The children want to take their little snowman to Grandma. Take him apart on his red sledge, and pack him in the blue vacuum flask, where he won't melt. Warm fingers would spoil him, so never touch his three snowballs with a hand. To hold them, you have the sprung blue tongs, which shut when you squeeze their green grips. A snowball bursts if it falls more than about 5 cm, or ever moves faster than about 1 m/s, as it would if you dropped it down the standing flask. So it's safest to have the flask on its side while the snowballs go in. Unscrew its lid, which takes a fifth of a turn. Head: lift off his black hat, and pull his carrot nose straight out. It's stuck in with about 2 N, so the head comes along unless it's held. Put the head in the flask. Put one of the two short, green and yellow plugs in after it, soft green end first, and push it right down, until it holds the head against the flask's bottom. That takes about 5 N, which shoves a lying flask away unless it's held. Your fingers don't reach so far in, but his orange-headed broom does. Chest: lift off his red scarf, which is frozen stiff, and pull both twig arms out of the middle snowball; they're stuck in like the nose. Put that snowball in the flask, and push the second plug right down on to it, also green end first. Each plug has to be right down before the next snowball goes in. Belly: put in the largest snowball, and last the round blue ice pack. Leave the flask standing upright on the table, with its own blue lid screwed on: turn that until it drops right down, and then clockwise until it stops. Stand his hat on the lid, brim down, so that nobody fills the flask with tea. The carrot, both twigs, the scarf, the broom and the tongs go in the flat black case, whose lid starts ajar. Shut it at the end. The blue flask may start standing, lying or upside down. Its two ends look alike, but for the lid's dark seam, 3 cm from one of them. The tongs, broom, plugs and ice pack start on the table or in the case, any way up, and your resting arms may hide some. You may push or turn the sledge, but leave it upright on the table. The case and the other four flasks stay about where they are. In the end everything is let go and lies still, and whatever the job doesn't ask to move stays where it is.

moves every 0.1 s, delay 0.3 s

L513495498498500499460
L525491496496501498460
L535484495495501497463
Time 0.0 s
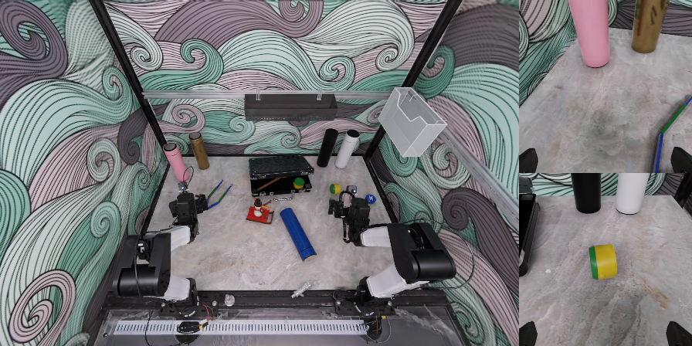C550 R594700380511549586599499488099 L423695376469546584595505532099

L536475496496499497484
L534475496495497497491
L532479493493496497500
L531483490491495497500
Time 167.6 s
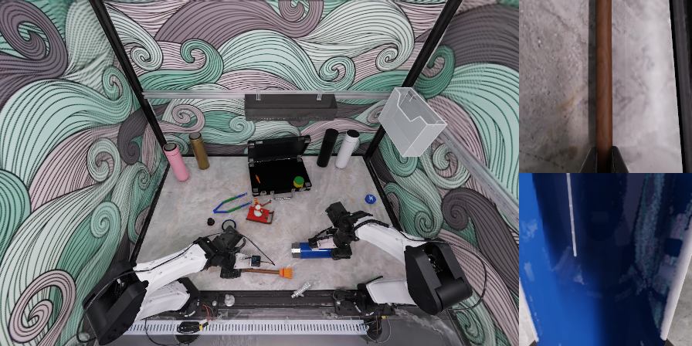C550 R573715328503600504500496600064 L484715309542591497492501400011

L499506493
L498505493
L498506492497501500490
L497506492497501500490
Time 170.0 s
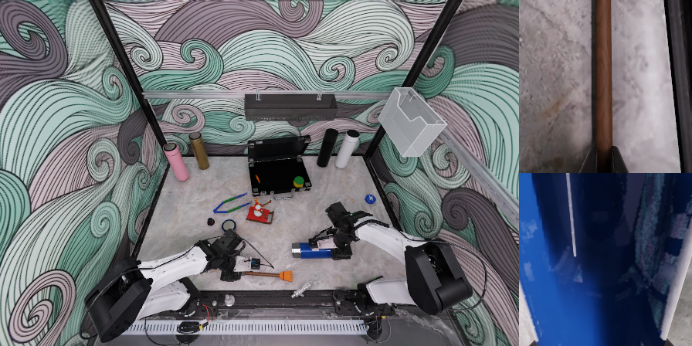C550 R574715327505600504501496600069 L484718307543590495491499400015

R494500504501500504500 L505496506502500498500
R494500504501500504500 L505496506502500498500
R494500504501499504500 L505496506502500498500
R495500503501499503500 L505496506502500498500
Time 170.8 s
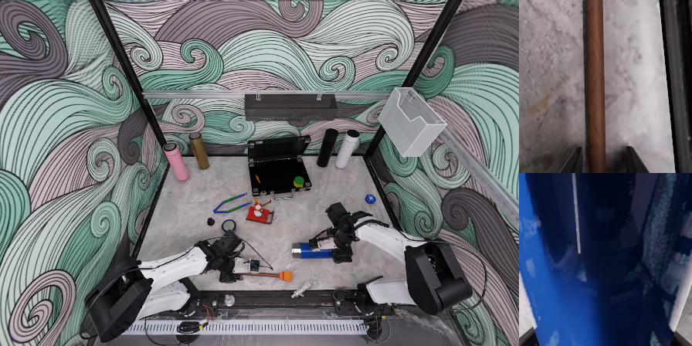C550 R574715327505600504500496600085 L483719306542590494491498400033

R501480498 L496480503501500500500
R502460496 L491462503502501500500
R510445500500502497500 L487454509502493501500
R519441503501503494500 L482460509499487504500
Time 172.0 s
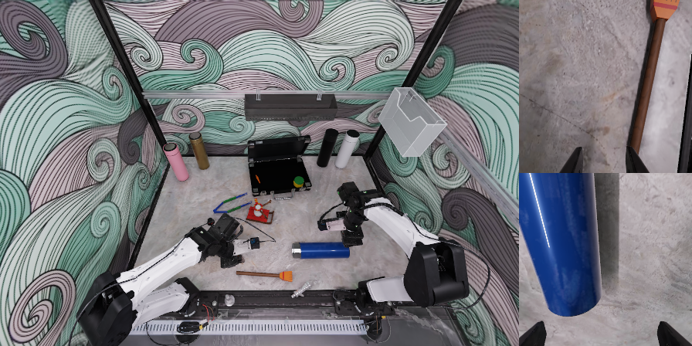C550 R583698338511599502507498600085 L484701318543590509519500402033

R534498534501502489500 L506486535501469499500
R534498535500502489500 L506487535501469498500
R534498535500502488500 L505488535501469498500
R534499534499502488500 L505488535501469498500
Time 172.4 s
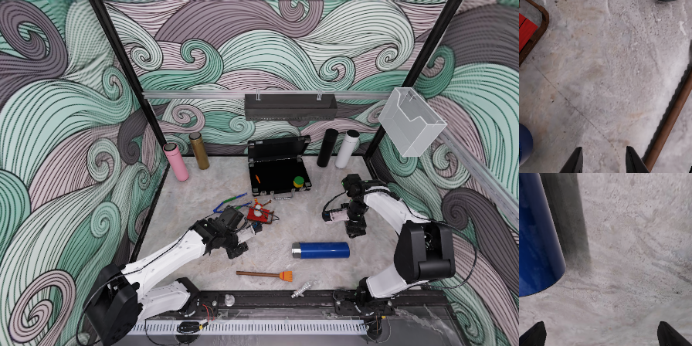C550 R592699348518598500511498599085 L487696328540590520545500411033

R535499532499502488500 L505489535502469499500
R536498532499503488500 L505489535502469499500
R536498531499503488500 L505491535502468499500
R535498530498503488500 L504491535502468498500
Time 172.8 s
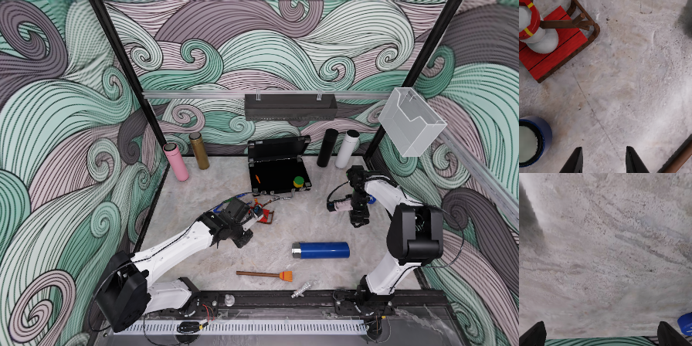C550 R601700360525597499514497599085 L489693338534589530567500426033

R535499528497503488500 L503491535502468498500
R535499527496503488500 L502491534503468499500
R535499526496504488500 L502491533502468499500
R535499525495504488500 L500493531502468500500
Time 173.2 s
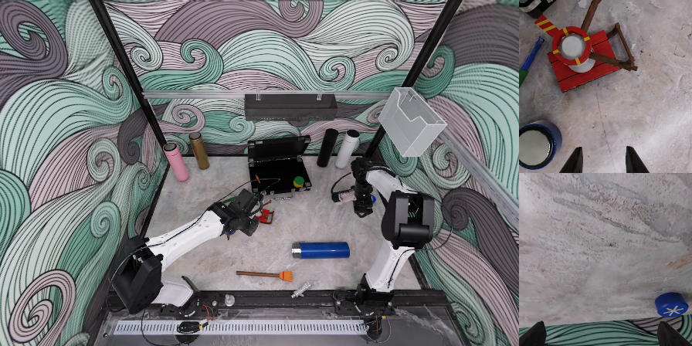C550 R610700372533594499518494598085 L492690348525589539585499447033

R535499524495504488500 L498494530501468501500
R535499523494504488500 L497495529500468501500
R533504520494504488500 L495495528500469501500
R529508515494503489500 L493497524500471502500
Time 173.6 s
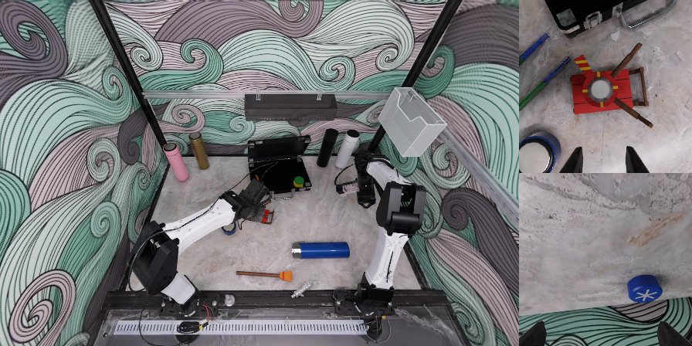C550 R620701383541591498522493597085 L496687359515587546596498473033

R523509508494503491500 L490499518500476503500
R517511504494502492500 L489503515499478503500
R514510502496502493500 L489506512499480504500
R512510501496502494500 L491508512499482504500
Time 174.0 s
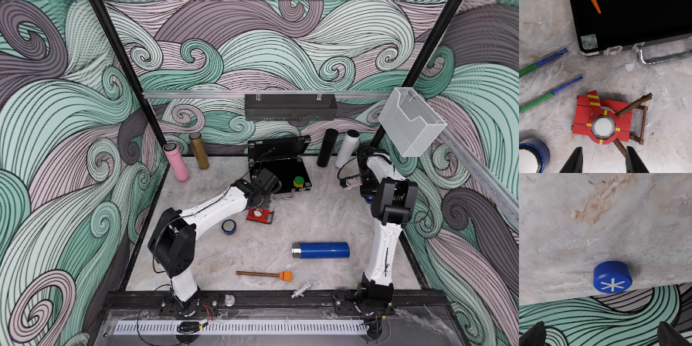C550 R628704391547588495524493597085 L499685368505587549600496497033

R511508500497502495500 L490508508500485504500
R509505501498502495500 L489509505500488504500
R507502499498501495500 L488509503500490504500
R506500499498501495500 L490509504500491504500
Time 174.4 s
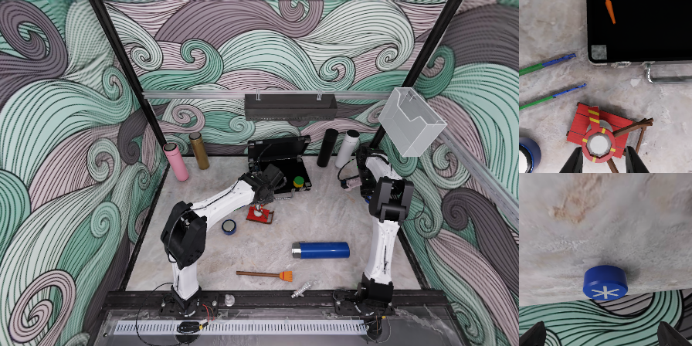C550 R630707393549587492525494597085 L500686372498587549599496512033

R506499499498501496500 L491510505500492504500
R507500499499501496500 L491511506500492504500
R506500499498501496500 L491509505501493504500
R504501498498501497500 L491506504501494503500
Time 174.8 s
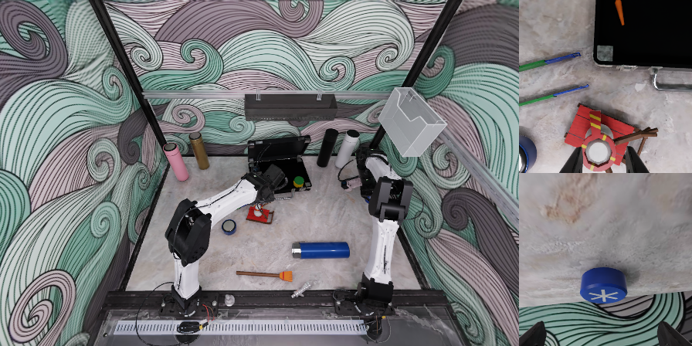C550 R631708393550586492525494597085 L500688373495587548598496518033

R503501498 L491503503501495503500
R502500497 L491502503501496503500
R501499498 L491502503501496503500
L491502503501496503500
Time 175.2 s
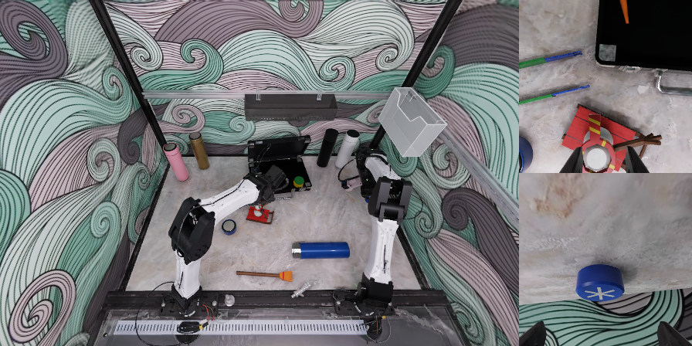C550 R632708393552585491525495597085 L500690373493588548598496521033

L492502502501497503500
L494503501500498503500
L497502499
L498502499
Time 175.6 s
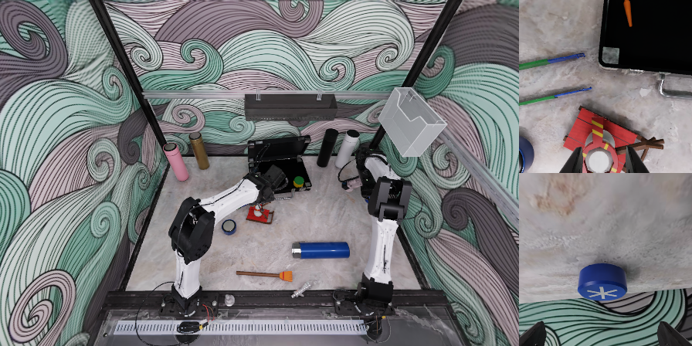C550 R632708393553584490526495597085 L498690374491587549597497523033

hold
hold
hold
hold
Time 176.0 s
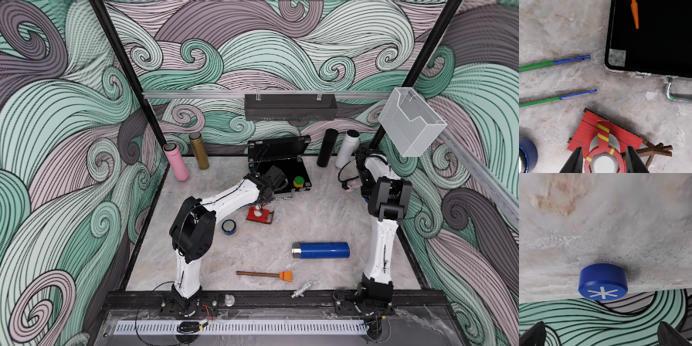C550 R632708393553584490526495597085 L497690374489587548597499524033

hold
hold
R501508500500500500482 L499509502
R503515500500500500482 L498516504
R503516500500500500490 L498517504
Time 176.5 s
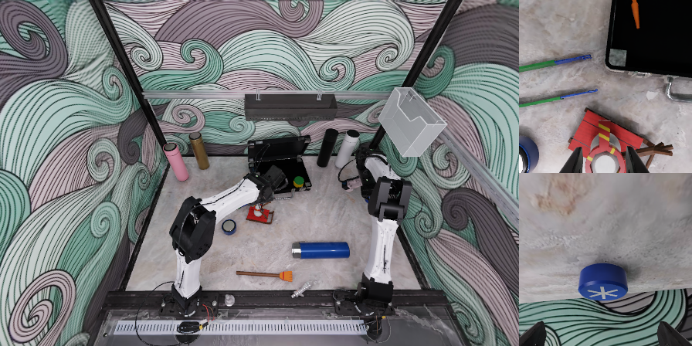C550 R632708393553584490526495597085 L497690374489587548597499524033

R504520499 L498521504499500500500
R504520500 L499521504
R504521500 L499520504
R503521500 L499519503
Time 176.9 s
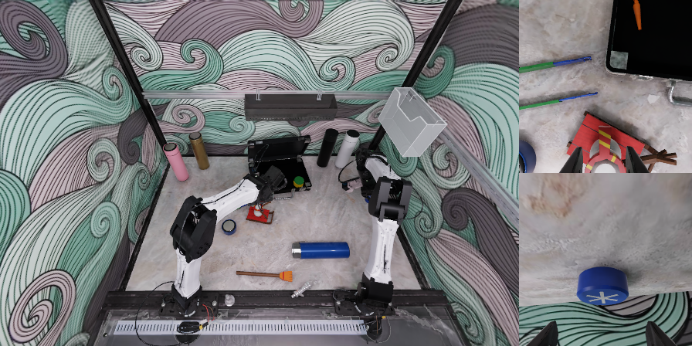C550 R633710392553584490527494596067 L497693375488587548597499525033

R502518500 L500515501
R502516499 L500514501
R502516499 L500515501
R503517498 L499516501
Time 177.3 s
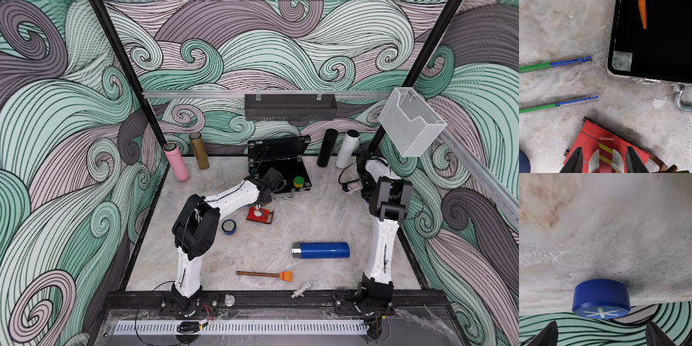C550 R634714392553584490527494596067 L496696377488587548597499526033

R503516499 L499517501
R501514499 L500514499
R500512499 L500511499
R499510499 L500509498
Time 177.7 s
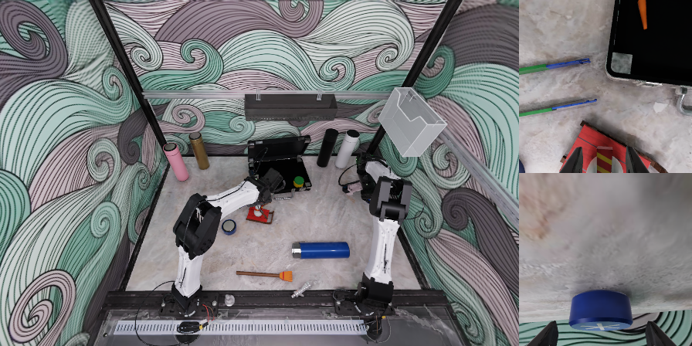C550 R635716392553584490528494596067 L496699378488587549597499526033

R499509498 L500508497
R499509498 L500508497
R499508498 L500509497
R500506499 L500507497
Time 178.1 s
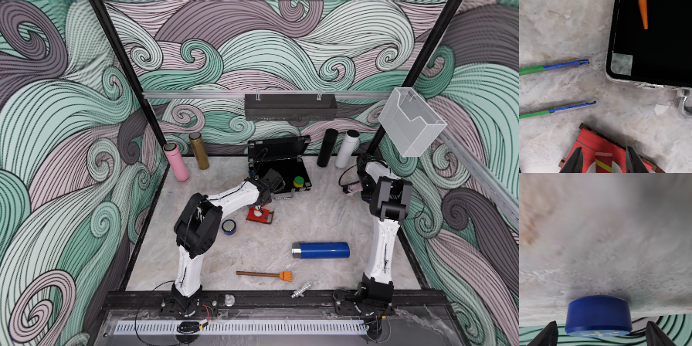C550 R636717392553584491527493596067 L496699378488586549597498526033

R500502500 L501505498
L501502499
hold
hold
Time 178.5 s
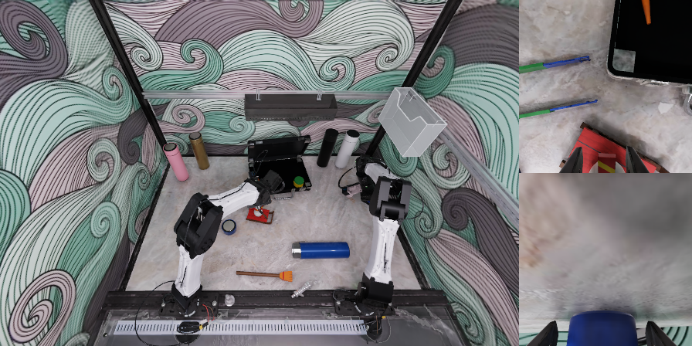C550 R636719392553584490526495596067 L496701378488587548597499525033

hold
hold
R500499500500500500471 L500500500500499500467
R500499500500500500471 L500500500500499500467
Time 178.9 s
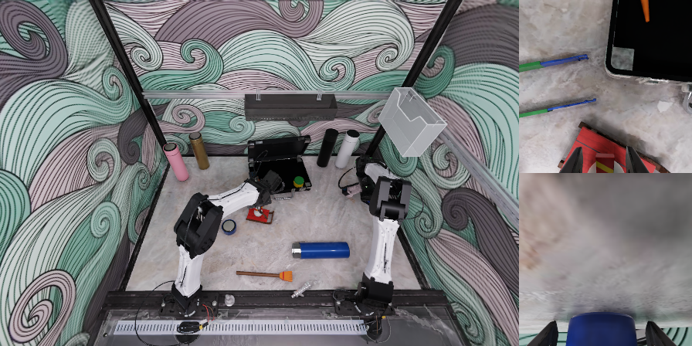C550 R636719392553584490526495596067 L496701378489587548597499524033

R500499500500500500484 L500500500500499500486
R500499500500500500493 L500500500500499500490
R500499500500500500493 L500500500500499500490
R500499500500500500493 L500500500500499500490
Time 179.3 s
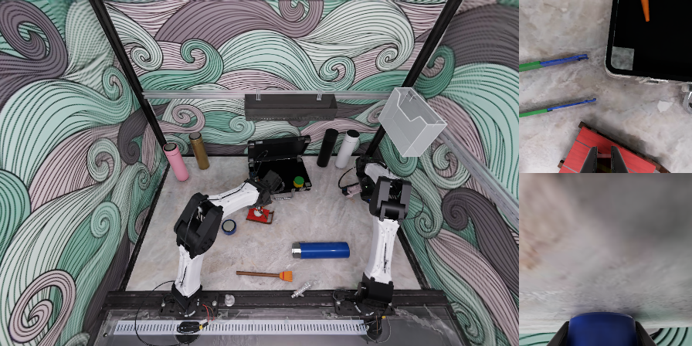C550 R636719392553584490526495596046 L496701378489587548597499524011

hold
hold
hold
hold
hold
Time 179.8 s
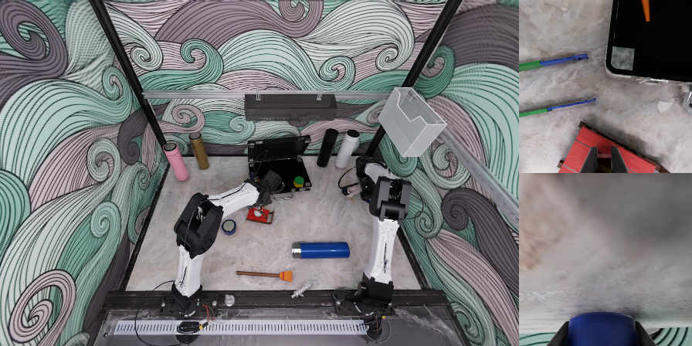C550 R636719392553584490526495596046 L496701378489587548597498525011

hold
R493478501501498500490 L499482498
R486456501501496500490 L498464497
R479457502503494500490 L499450498501501500490
R472461507506492499490 L500442499502502499490
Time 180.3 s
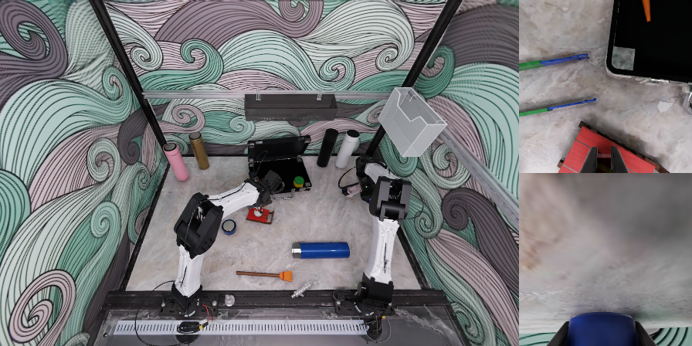C550 R635719392553584490526496596046 L496701377489587547597499525011

R474470507507492499490 L498451498502502499490
R470484501505491499490 L501458502502504500490
R468493497504490500490 L504464507502506500490
R464495495503489500490 L513469520506509498490
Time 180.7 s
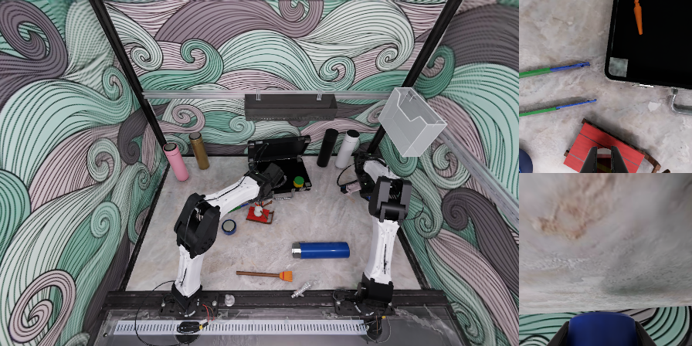C550 R629711391553584493520495598046 L497690379488587547597499526011

R462491499505489500490 L519480529508511497490
R472488504506492500490 L515493525506510498490
R472489502506492500490 L517500528507512498490
R470491500505491500490 L520498532509513497490
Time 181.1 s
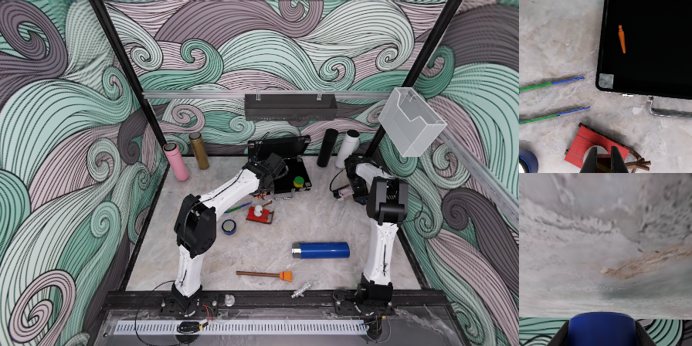C550 R619714387554584495510499599046 L500681383492585552598497520011

R462491496504489500490 L526495539511515495490
R455489498505487501490 L529493543512516494490
R454488500506486501490 L531491545514516494490
R455487500507487501490 L531489545515517494490
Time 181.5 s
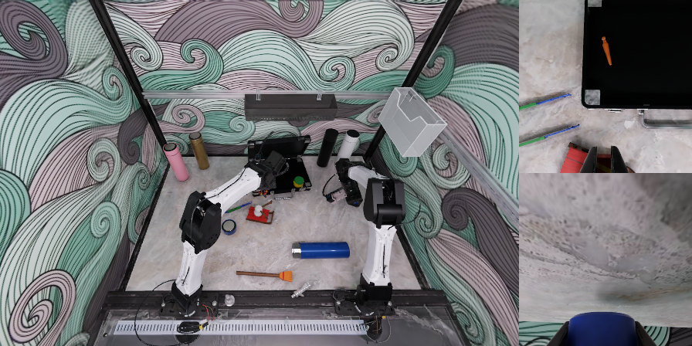C550 R610715384554584499501501600046 L503685391496584555599497511011

R456488500506487501490 L531490545516517494490
R456489499506488502490 L530491545516517495490
R455490498505488502490 L529494545517517495490
R455490497505488502490 L528494545518517495490
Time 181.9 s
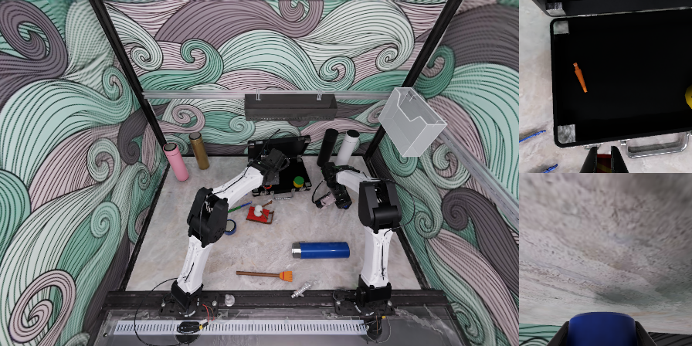C550 R596714381554584507486500599046 L510689402506579561600494497011

R454490496505488502490 L527496545520517496490
R454490495505488503490 L527496545521517496490
R455489495505488503490 L526496545522517496490
R455489495505488503490 L526495545523517497490
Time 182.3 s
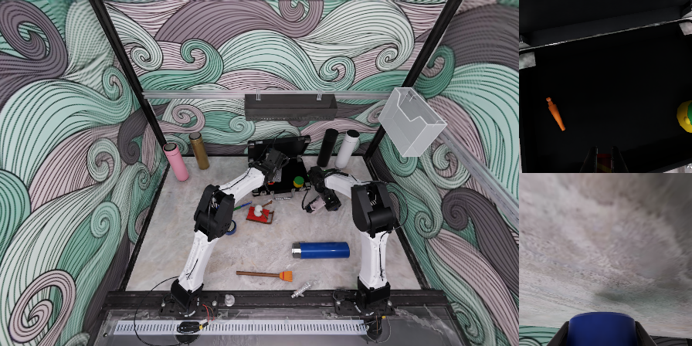C550 R583715379552584515472500596046 L515695413515573566598494484011

R455490495505488503490 L524495542522515496490
R457490495505489503490 L521493538521514496490
R468490497504492503490 L518487529518511496490
R476494499504495504490 L514487522515508496490
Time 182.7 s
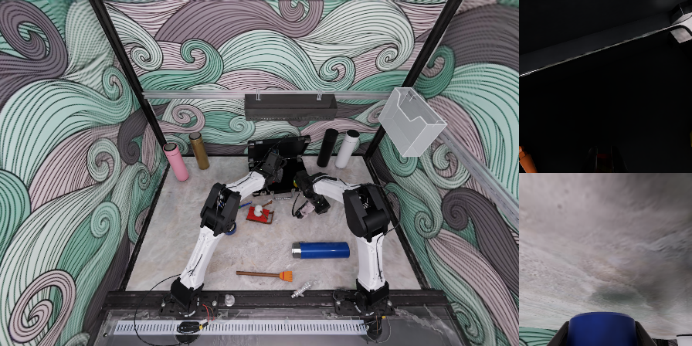C550 R569714376550584523459500591046 L519704424523565572596498471011

R482497500504497504490 L512486517513506495490
R483499501504497504490 L511487515511505495490
R483501500503497503490 L509490513509504495490
R486501500503498503490 L508489511508503496490
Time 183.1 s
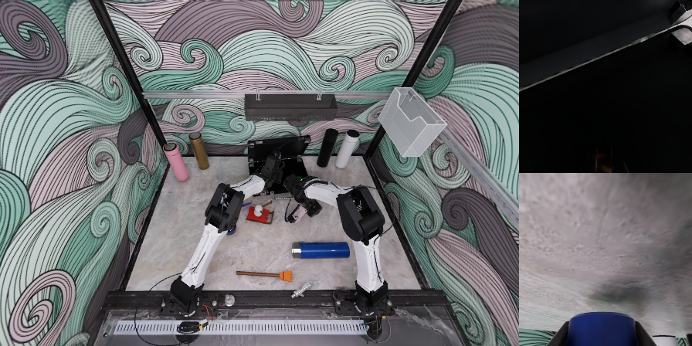C550 R562714375547584527452499588046 L521710429528560575594501465011

R490503500502499503490 L507488510508503496490
R493506500502500502490 L507486510508503496490
R494508500 L507486510508503496490
R494510500 L507490509507503496490
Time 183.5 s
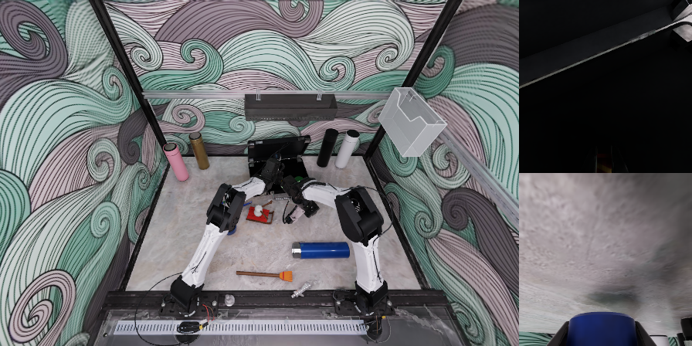C550 R559715375546584530450497586046 L522713430529559576593501464011

R494512500 L506493508506503497490
R494511499 L505493507506503497490
R494508499 L505493506505503498490
R494505499 L504494505504503498490
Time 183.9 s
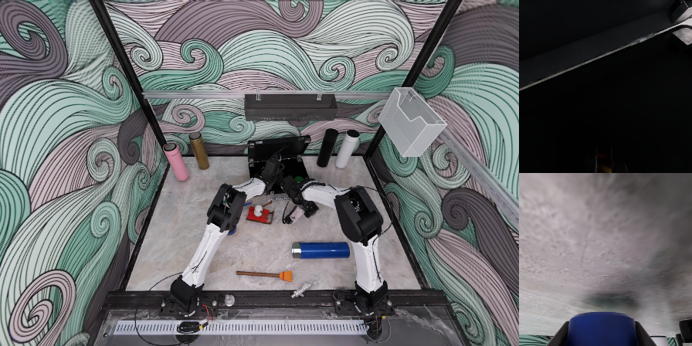C550 R559716375545584530450496586046 L522713431530556577593500464011

R494504499 L504494505504503498490
R495504499 L504494505504503498490
R495504498 L504494505504503498490
R496503499 L503494504503502499490
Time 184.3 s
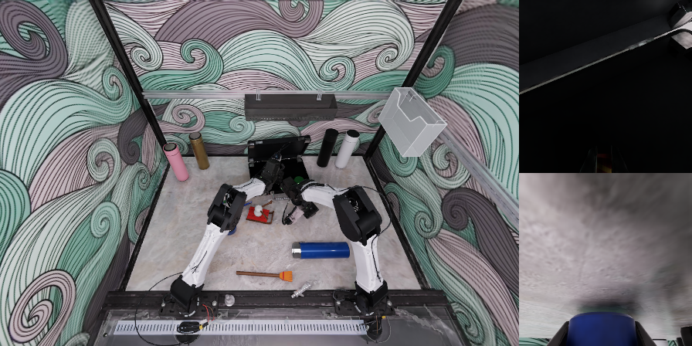C550 R558717375545584530450496586046 L522713431530555578593500464011

R497502499 L503495503502502499490
R498502500 L502495502
L502496501
L501496501
